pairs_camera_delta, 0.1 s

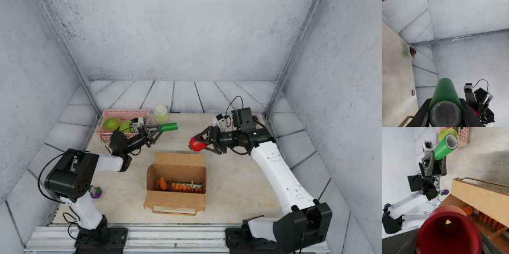R 40 60 697, -86 14 50, 49 52 70, 62. L -143 10 829, 84 -48 24, -5 -52 -85, 35. Camera 875, 1 -66 -75

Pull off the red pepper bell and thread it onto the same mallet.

R: position x=+3 y=+35 z=-8 rotation rx=+7.0 ry=+2.5 rz=-11.4 grip=-6 | L: position x=+0 y=+0 z=+0 grip=-5
